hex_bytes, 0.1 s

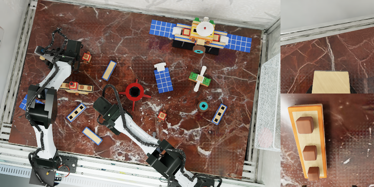R -84 1308 99, 4 100 -4, 65 0 76, 47. L -431 1320 399, -81 51 31, 35 0 94, 31. Camera 1361, 0 98 17, 100 0 0

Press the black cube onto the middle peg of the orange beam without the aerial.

73A8ED7797FB84A8AA7EC8E57DE7067D47B2809FFF
